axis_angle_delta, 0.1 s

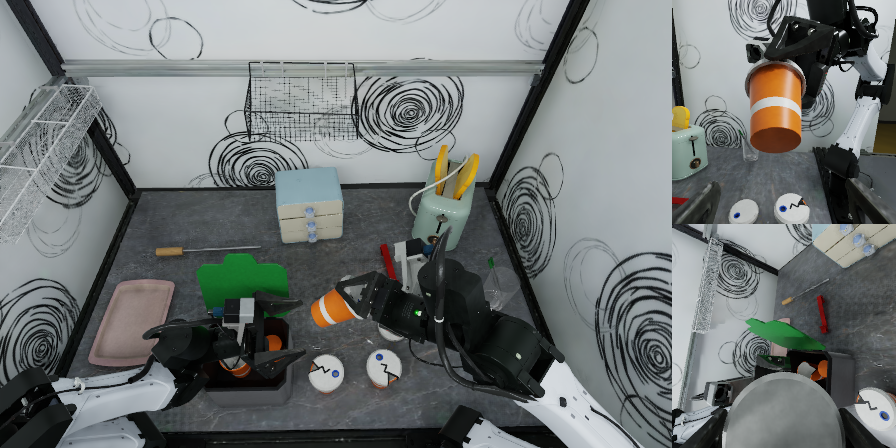R 175 -96 334, 54 72 -44, 8 -57 -82, 74. L 158 9 264, 10 -96 25, -100 -9 2, 88. Camera -132 -48 895, 63 -2 -77, -2 -100 1

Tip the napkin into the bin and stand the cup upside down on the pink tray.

right position: -0.1 -0.4 1.8; rotation: 0.59 -0.80 -0.14 3.2; gripper: 6.0
left position: 0.1 0.1 1.4; rotation: -0.85 -0.42 0.31 3.0; gripper: 8.9
